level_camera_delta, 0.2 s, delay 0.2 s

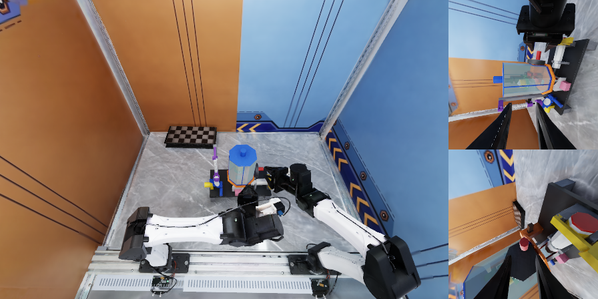R 186 709 457, -53 43 73, 1 86 -50, 36. L 85 622 319, 13 31 94, 11 94 -33, 37. Camera 897, -1 77 64, 100 1 0

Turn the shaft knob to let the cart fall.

R488510518501500500501 L500500500500500500499
